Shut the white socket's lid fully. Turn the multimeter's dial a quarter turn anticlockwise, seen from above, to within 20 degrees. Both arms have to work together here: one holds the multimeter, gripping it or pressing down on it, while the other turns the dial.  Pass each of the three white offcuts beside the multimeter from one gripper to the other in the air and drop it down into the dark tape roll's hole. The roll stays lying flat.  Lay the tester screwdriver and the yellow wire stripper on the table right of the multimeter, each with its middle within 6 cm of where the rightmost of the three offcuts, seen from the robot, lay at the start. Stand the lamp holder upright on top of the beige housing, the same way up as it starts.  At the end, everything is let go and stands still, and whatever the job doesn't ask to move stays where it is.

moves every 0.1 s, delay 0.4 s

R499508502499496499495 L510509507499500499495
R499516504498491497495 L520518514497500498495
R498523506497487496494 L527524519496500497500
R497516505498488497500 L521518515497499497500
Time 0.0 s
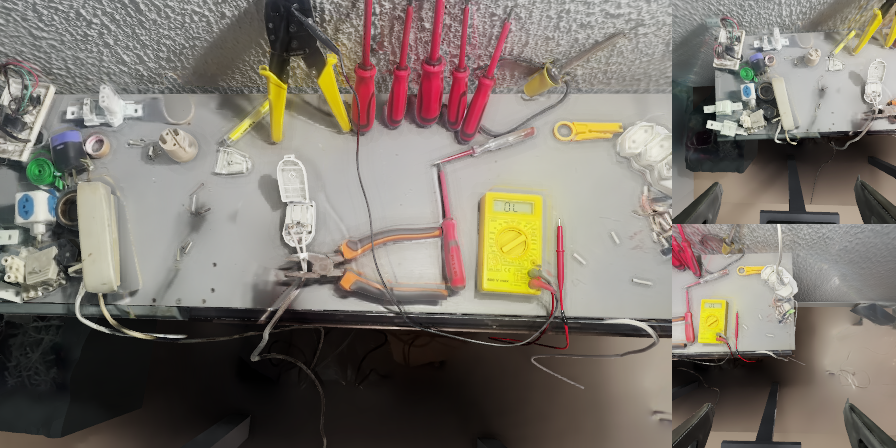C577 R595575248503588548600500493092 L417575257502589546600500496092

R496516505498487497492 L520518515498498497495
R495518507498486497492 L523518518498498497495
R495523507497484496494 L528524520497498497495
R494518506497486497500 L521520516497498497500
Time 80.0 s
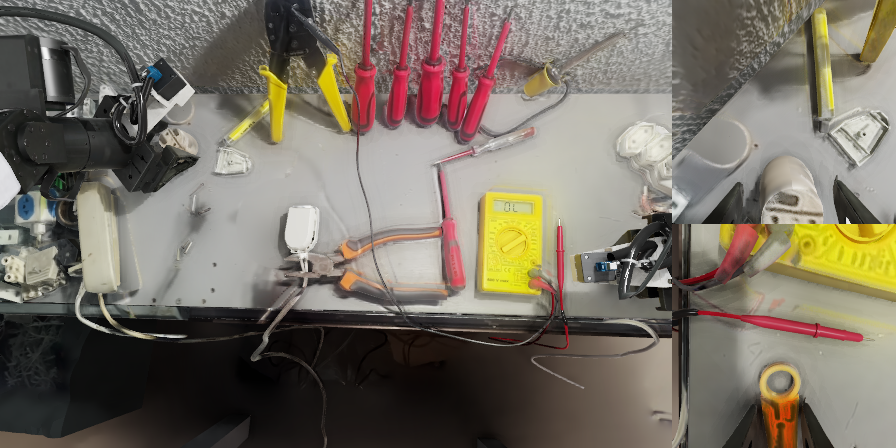C577 R577649271474596508491489599030 L439645311539585535567499426062

R501502500 L500501500500500500495
R501502500 L500500500500500500492
R500502500 L500500500500500500492
R500502500 L500500500500500500492
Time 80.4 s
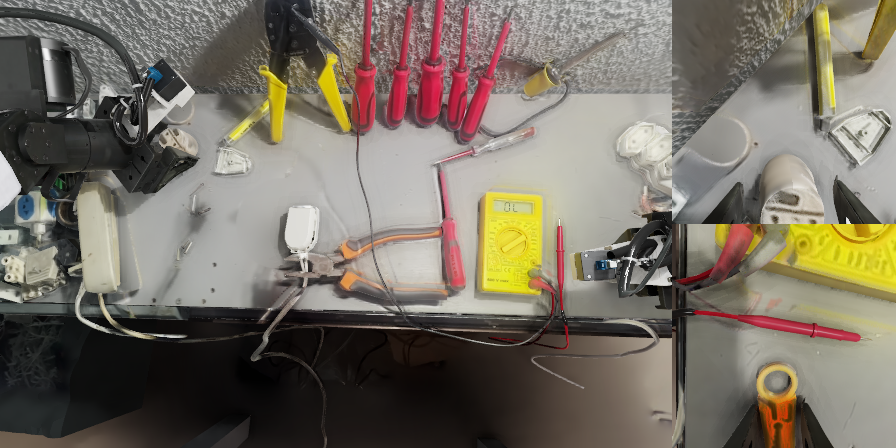C577 R577649272474596508491489599029 L438646311539585534567499426061

R500502499 L500500500500500500492
R501502499 L500500500500500500492
R500502499 L500500500500500500492
R500502499 L500500500500500500492
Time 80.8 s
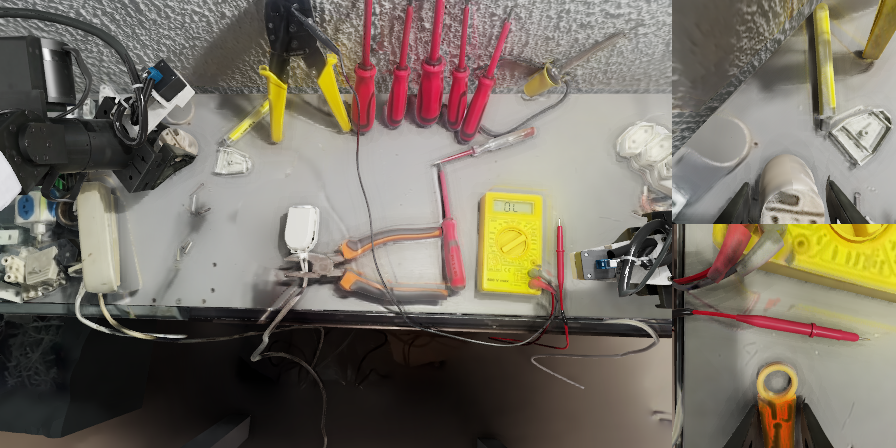C577 R577649272474596508491489599029 L438646311539585534567499426050

R500502499 L500500500500500500492
R500502499 L500500500500500500495
R500502499 L500500500500500500495
R501502499499500500510 L501500500500500500506
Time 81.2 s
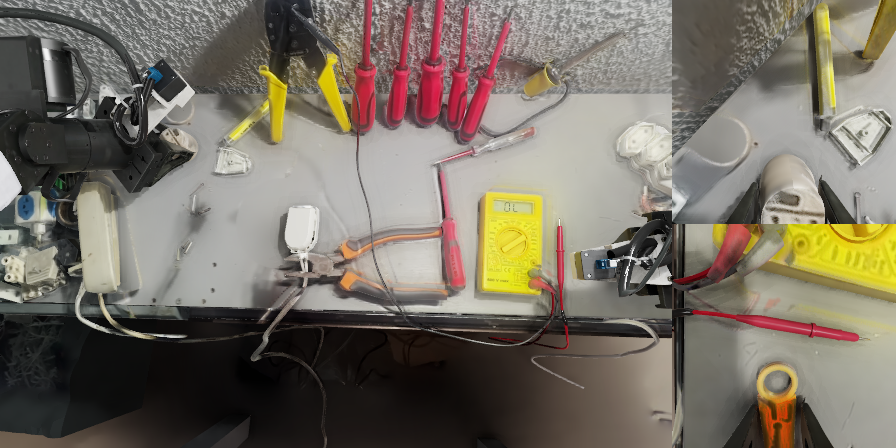C577 R577649272474596508491489599029 L438646311539586534567499426040

R500502499499500500510
R501502498499500500505
R501503495
R501503495
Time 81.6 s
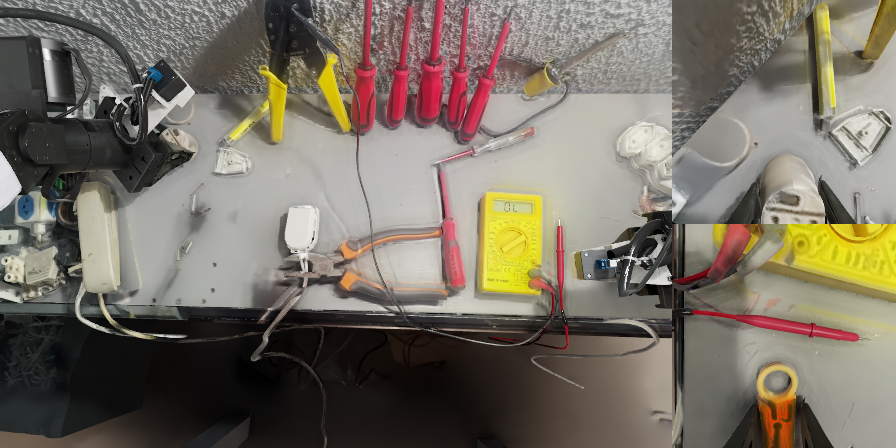C577 R577649272474596509491488599031 L438646311539586534567499426040

R501503495
R501497496500500499500
R501491497502500499500
R501476501507500498500 L500496501
R502462504511500498500 L500492501502501500500
R502462506511500498500 L500492502
R492452520511499500500 L500477504505501500500
R482447530509498503500 L500462506509500500500
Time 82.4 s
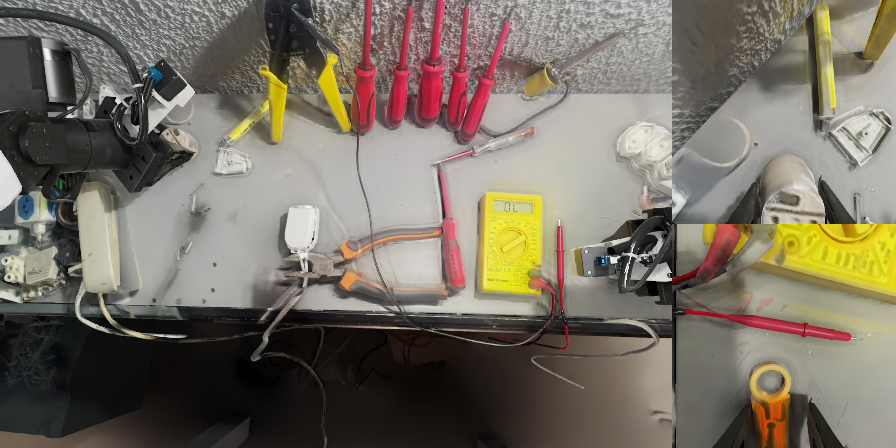C577 R577649273473596510491488599038 L439646311539586534567499426040

R477449540510498504500 L496451498508500500500
R471460544510498505500 L491440490508501500500
R468474535506499507500 L488436484507501500500
R467479534505499507500 L481444479507501500500
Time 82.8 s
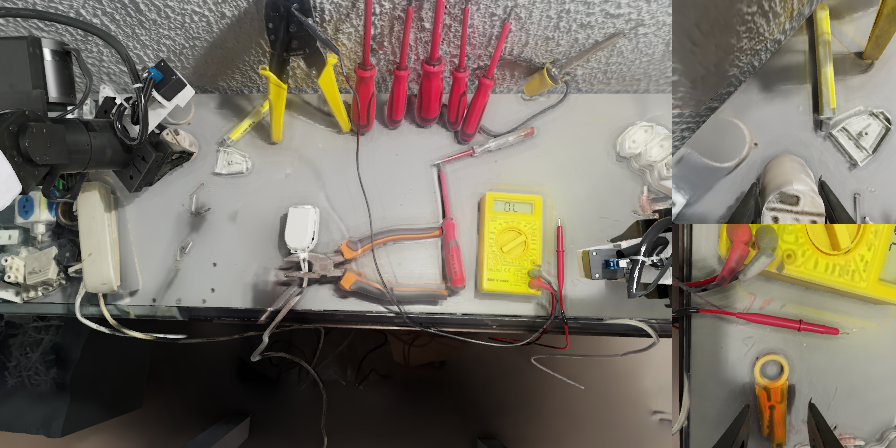C577 R577643274474596512490485598038 L439646311539586534567499426040

R466478536505499508500 L475454474506501500500
R465478538506499508500 L470461471505501500500
R464479537506499508495 L469467470506501500500
R464479536505499508495 L470471469506502499500
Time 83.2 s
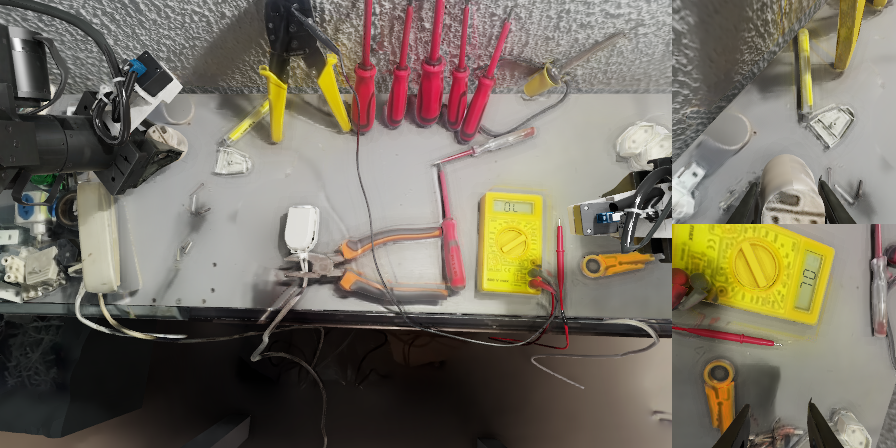C577 R571636285472595517488479597038 L438634307538585535567501426040

R464478535505499508500 L471474467506503499500
R465482535505499508500 L474481469506503499500
R468484531505499508500 L478485473506503499500
R471486526505499508500 L482488476506503499500
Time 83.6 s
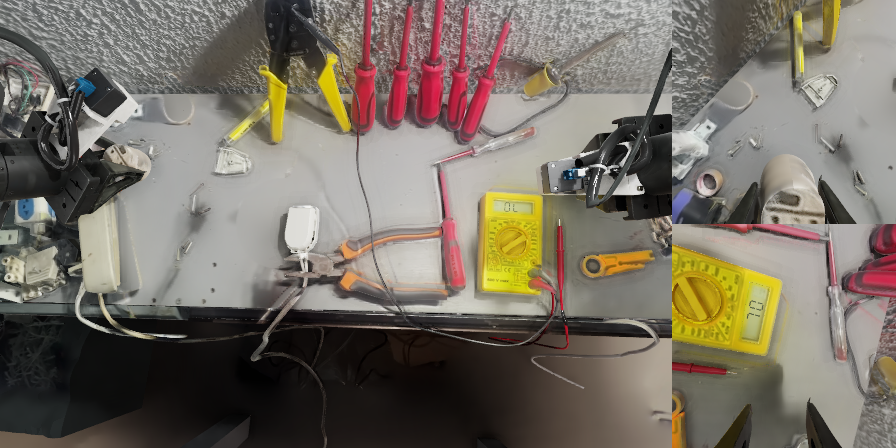C577 R563636296468593518487477596035 L430627297537586535568501427040

R476484518505499507500 L487488483506503499500
R479484515504499507500 L491489488506503499500
R480484513504499507500 L493490493506503499500
R481486512505499506500 L494491494506502499500
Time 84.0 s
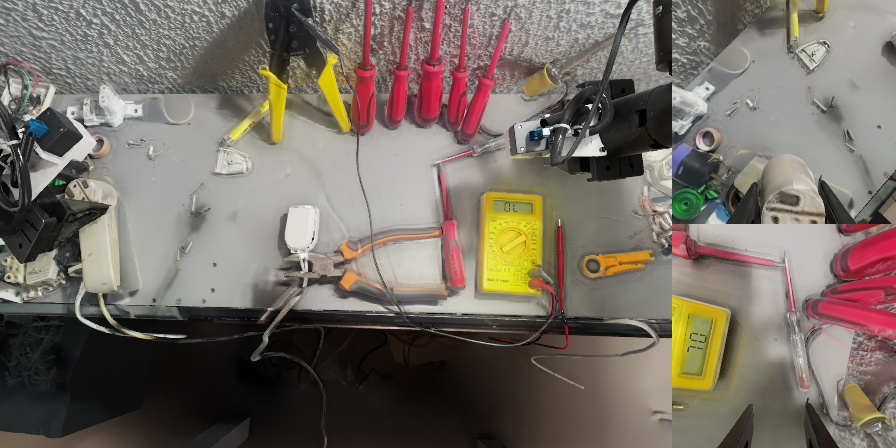C577 R555637306464591519487475596034 L422627287537586535569500427040

R482487510504499506500 L494490496506502499500
R482485510504498506500 L494489498507502499500
R482484512505498506500 L494487499507501499500
R483484511505498506500 L494488499507501499500
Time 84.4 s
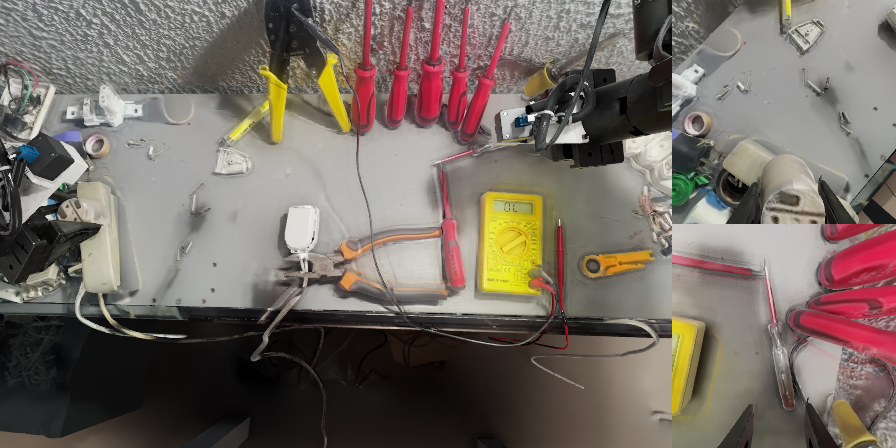C577 R552639310462590519487474596034 L419629282537587534568500426040

R483483510505498505500 L494488498507501499500
R484481508505499505500 L495486500507501499500
R485480507505499505500 L495484501507501499500
R486478506505499505500 L496482502507501499500
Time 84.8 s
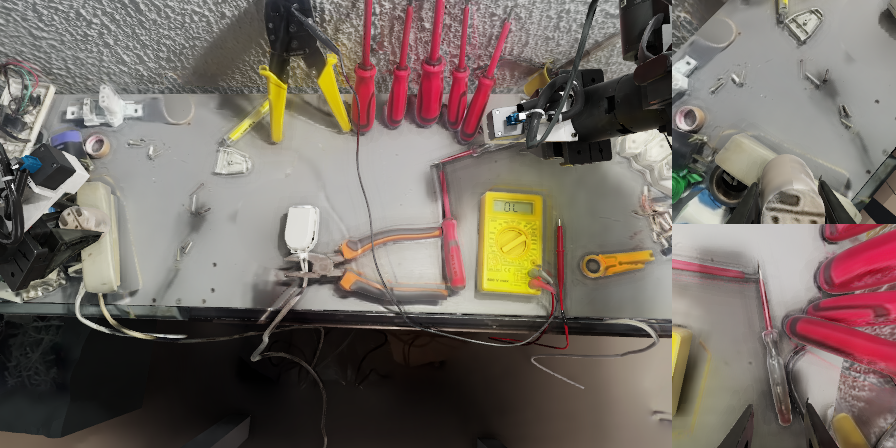C577 R550642312460590519487474596034 L419632281537587533567499426040

R487479505504499504500 L496482502507501499500
R488479505504499504500 L496482503507501499500
R488479506504499504500 L496482503507501499500
R490482504503499504500 L498485502506501499500
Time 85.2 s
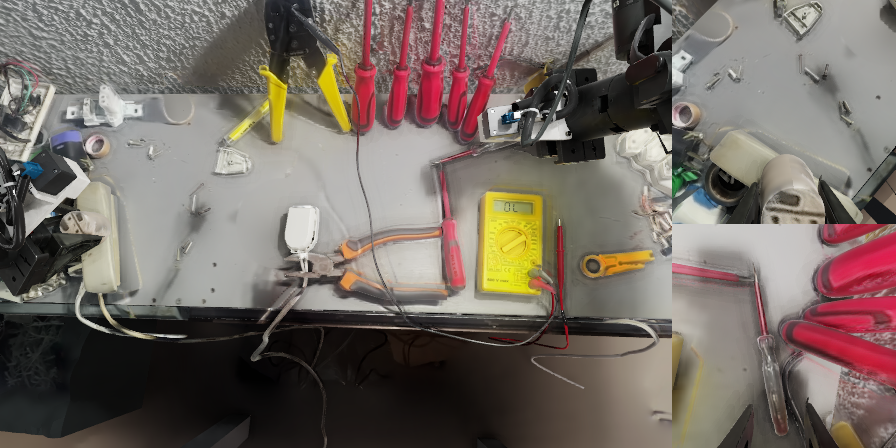C577 R549643313459589519487474596034 L418633280538587533567499426040

R493487502502500503500 L500491502504501499500
R497493500 L500496501
R500495499
R500495499
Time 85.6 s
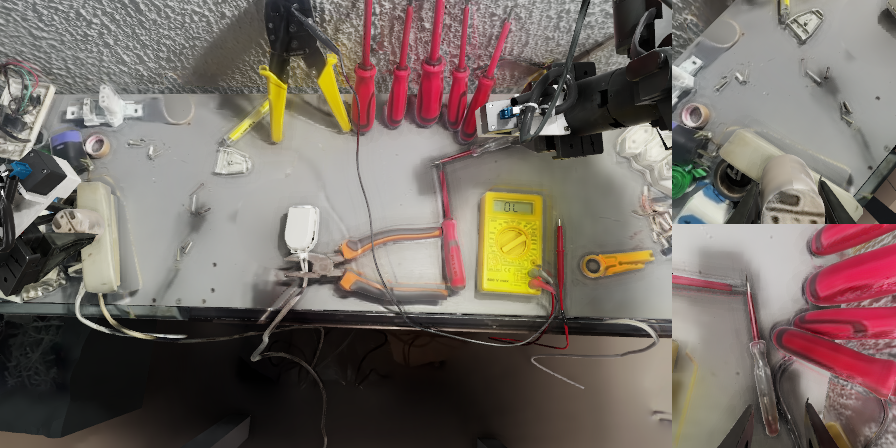C577 R547640314457588521486471595034 L417630280538585536567502426040

R501495499
R501495500
R501495500
R501496500
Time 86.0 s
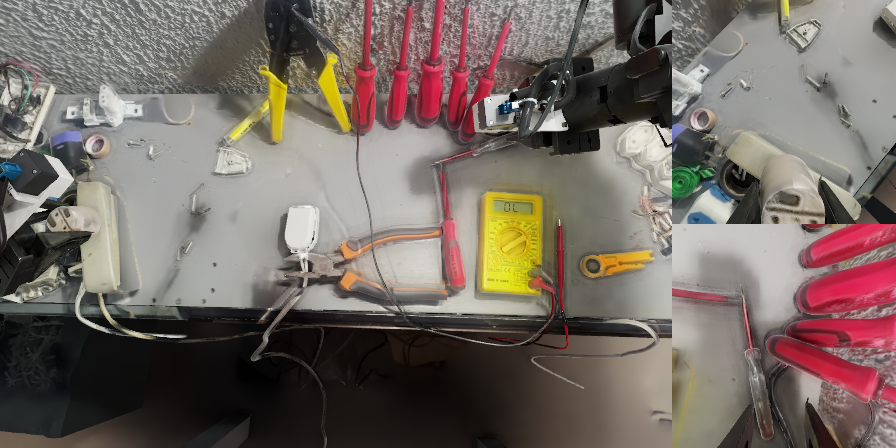C577 R546639314455587521487470595034 L417628280539584538566503425040

R500496500
R501496500
R501496499
R500496500
R500496500
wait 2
R501502499
R501503499
R501503499
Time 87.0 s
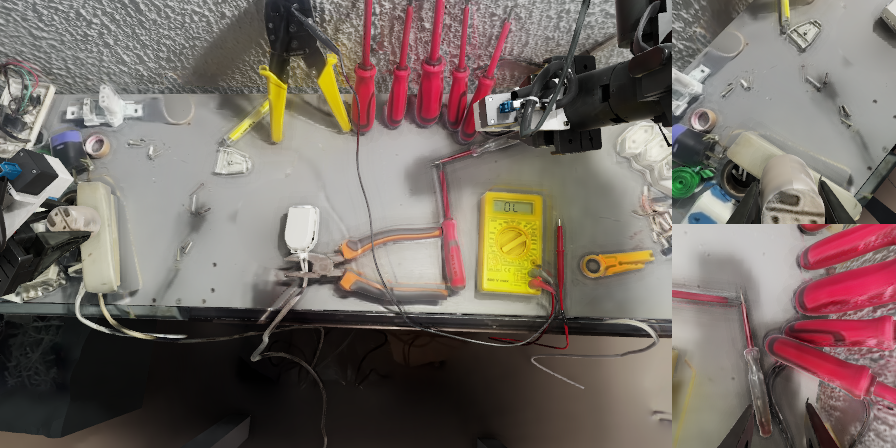C577 R546637314455587522487469594034 L417628280539584538566503425040

R500503499
R501502499
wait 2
R503510500499495496495 L499506497498499500500
R506519499498489493495 L498511495
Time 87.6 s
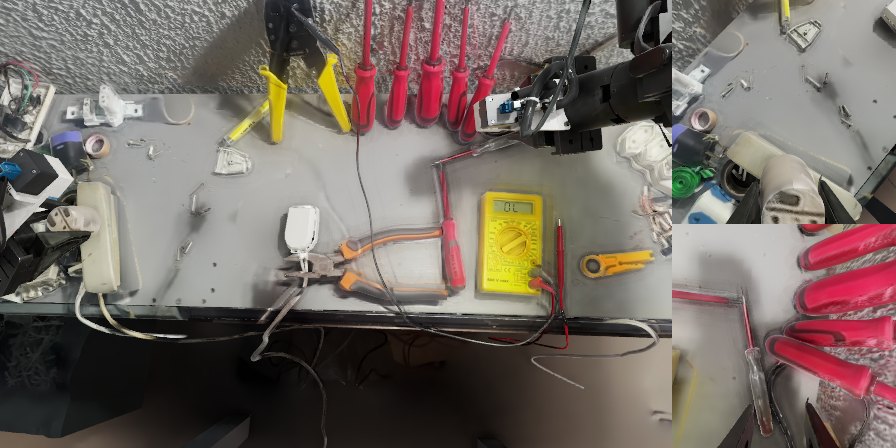C577 R546637314455587522487470594034 L417628280539584538566503425040

R506526503498490493500 L498514494496499500500
R505541504497493495500 L499515494495500499500
R504545500495496496500 L500514496495500499500
R503540500495497497500 L501517496494500499500
R503530500496498497500 L501517496494500499500
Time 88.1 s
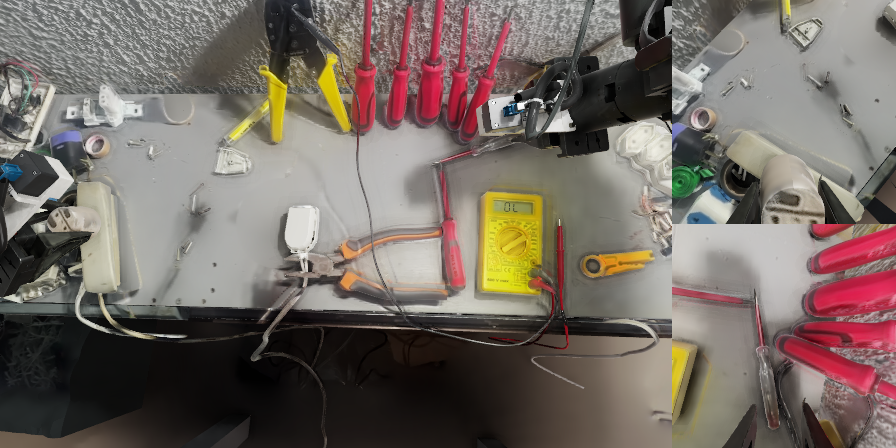C577 R546636313456588518483472594029 L417629280539584538567503425040

R503525502498499497500 L501516496495500499500
R503520502 L501514496495500499500
R502518501 L501513496495500499500
R502518501498499498495 L501512497495500499514
